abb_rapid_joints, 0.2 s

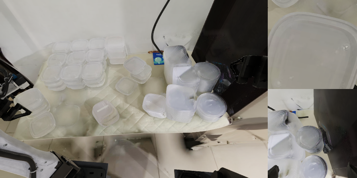R joints -18 53 65 -49 -16 -10, 278 -271 297, 82 2 -58, 2 -100 -2, 92. L joints 60 106 80 -66 21 92, 218 490 91, 28 -20 -94, -53 -85 2, 89. Camera 1 14 568, 57 6 -82, 8 -100 -2
T_ROB_R: MoveAbsJ [-18.4,53.1,64.7,-48.9,-15.6,-10.3], vmax, fine, tool0;
T_ROB_R: g_MoveTo 91.8;
T_ROB_L: MoveAbsJ [59.5,106.4,80.5,-66.5,20.5,92.2], vmax, fine, tool0;
T_ROB_L: g_MoveTo 88.6;

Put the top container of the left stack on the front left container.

T_ROB_L: MoveAbsJ [59.8,105.1,81.8,-66.6,20.5,92.1], vmax, fine, tool0;
T_ROB_L: g_MoveTo 85.4;
